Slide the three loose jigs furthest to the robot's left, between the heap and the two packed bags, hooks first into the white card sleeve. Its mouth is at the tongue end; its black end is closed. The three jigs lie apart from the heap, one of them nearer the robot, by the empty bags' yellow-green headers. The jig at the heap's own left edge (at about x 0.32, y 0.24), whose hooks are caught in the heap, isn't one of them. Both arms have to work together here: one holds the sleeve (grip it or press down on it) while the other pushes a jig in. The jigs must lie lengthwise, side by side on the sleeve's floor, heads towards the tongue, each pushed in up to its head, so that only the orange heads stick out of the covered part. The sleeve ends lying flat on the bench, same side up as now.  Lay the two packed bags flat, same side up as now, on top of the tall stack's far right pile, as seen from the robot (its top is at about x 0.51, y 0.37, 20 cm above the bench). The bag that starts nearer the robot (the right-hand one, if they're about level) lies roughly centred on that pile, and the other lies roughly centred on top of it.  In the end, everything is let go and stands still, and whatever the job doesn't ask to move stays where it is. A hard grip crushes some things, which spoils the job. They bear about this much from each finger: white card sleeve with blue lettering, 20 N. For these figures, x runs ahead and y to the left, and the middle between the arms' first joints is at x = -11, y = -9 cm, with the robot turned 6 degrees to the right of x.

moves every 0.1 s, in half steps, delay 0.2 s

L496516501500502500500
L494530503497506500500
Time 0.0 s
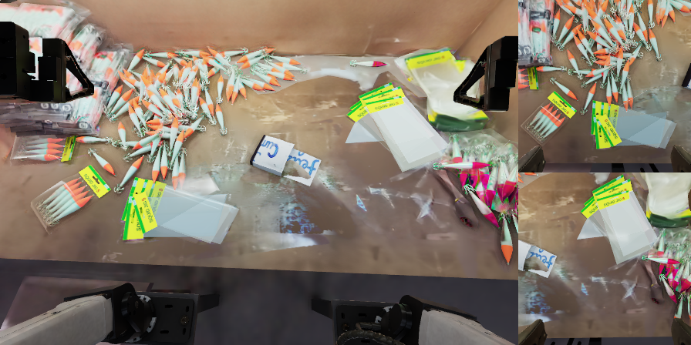C566 R569563301503589545600499496093 L433562307501589546600501496093

L488556505497512500500
L485566508500516500500
L485566511503520500500
L488564516504524499495
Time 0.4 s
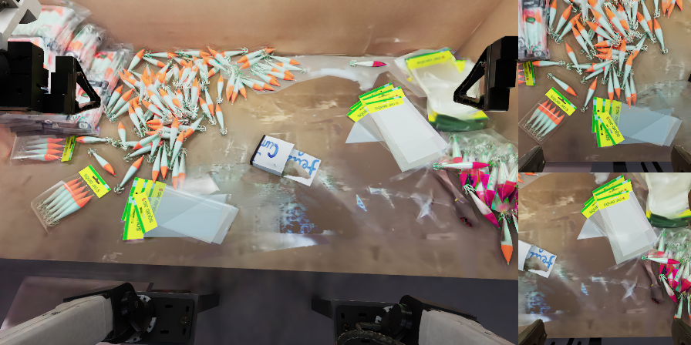C566 R569563301503589545600499496093 L431570307502591541600501495093

L489562521507526499495
L489568521507526499492
L495544518507522499492
L495544521507522499492
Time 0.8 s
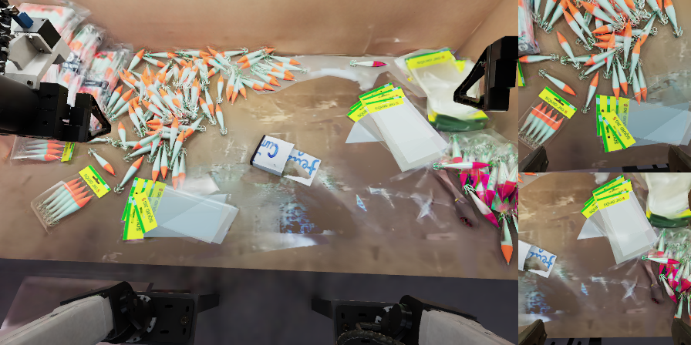C566 R569563301503589545600499496093 L428584307505593536599500487088

L493552522507522499492
L489576518501524499492
L492560515500520497492
L491556519503520497492
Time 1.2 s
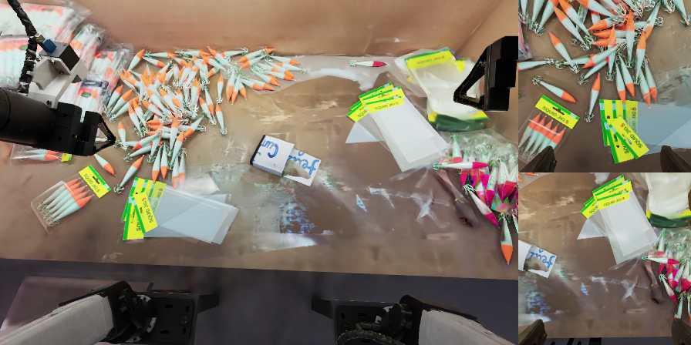C566 R569563301503589545600499496093 L426593308507593536598500479076

L491560522506522497492
L489576518503524497492
L494560514502520496492
L494550517503518497492
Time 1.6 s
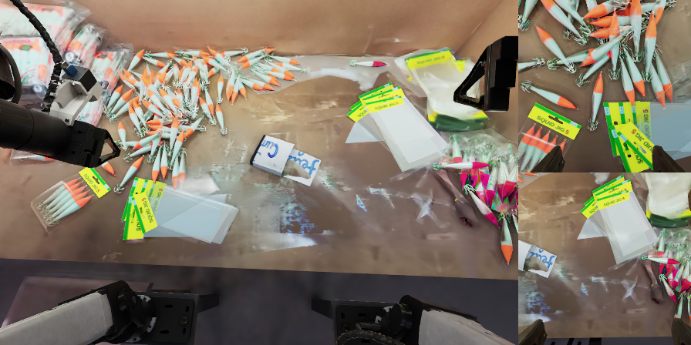C566 R569563301503589545600499496093 L424604309510594532596500471065

L495542518506518497492
L495546515503516497492
L498546510502514496492
L500536508502514496492
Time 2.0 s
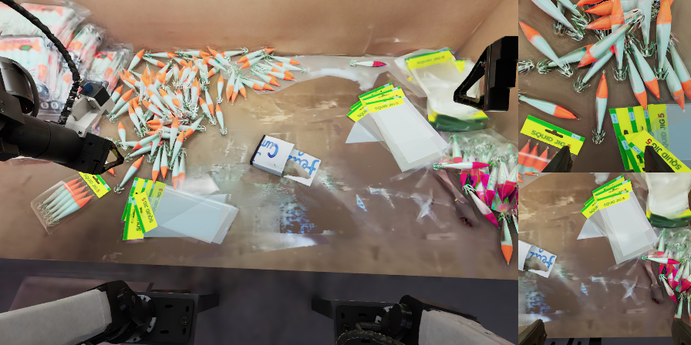C566 R569563301503589545600499496093 L422614310511595530593500464053

L501526507502512496492
L501522507503510494492
L504522504503508494492
L504522502500508494492
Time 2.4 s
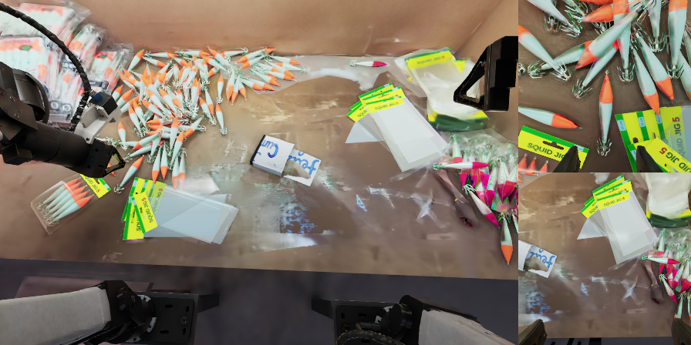C566 R569563301503589545600499496093 L420619311512595529592501460041

L504522502500508494493
L504520502499508493500
L506516500499506493500
L507510499500504492500
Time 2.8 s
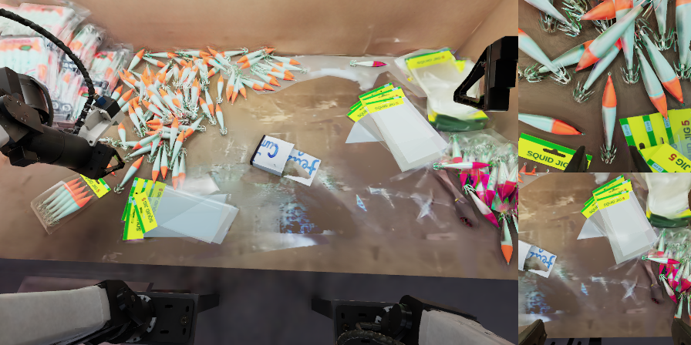C566 R569563301503589545600499496093 L420622312512595529591501458031

L510506499502504493500
L510506496500504492500
L510504496500504492500
L510504496500504492500
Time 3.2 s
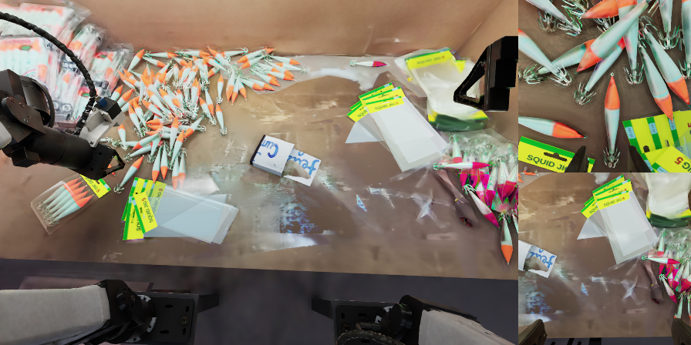C566 R569563301503589545600499496093 L419623312512595529590502457031

L510504496499502493500
L507504496
L506504497
L504502496
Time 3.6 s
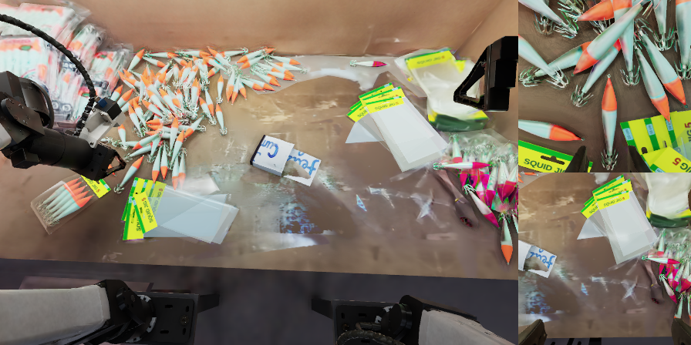C566 R569563301503589545600499496093 L420623312515594529590500456031

L502500496
hold
hold
hold
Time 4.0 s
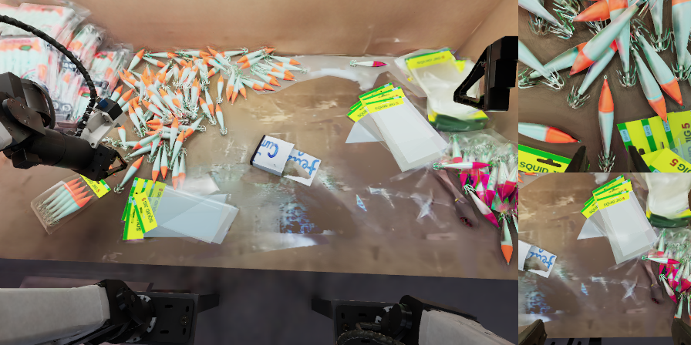C566 R569563301503589545600499496093 L420624312516594529590498456031

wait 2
L499508501
L500518503
L500536506
L499544511
